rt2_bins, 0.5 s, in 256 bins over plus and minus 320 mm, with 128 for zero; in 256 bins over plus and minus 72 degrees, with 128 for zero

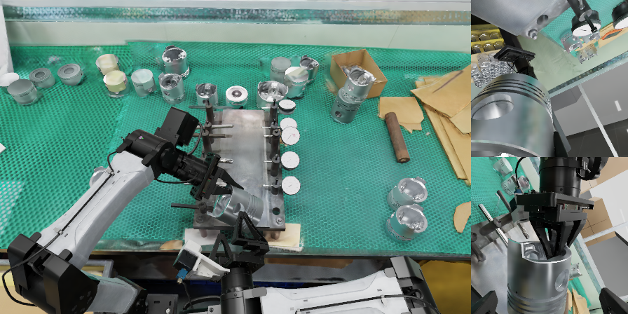R 124 61 291, 98 12 -13, 17 -47 87, 94. L 218 52 282, -15 -85 -50, 81 -40 43, 12. Camera -82 47 857, 56 1 -83, 2 -100 0

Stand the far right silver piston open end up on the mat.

0 128 128 128 128 128 128 0 128 128 128 128 128 128 255
